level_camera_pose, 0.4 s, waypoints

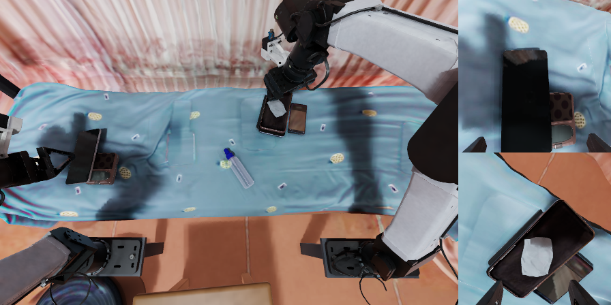R 139 465 367, -10 98 16, 87 1 49, 63. L -415 463 171, 24 79 56, 95 -31 4, 94. Camera 559, 0 93 38, 100 0 0
R535616342490598516587501549063 L396616293524579556595469504094

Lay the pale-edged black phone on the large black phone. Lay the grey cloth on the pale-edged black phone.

R536624341491598516588501547063 L395620300524580555595469503095
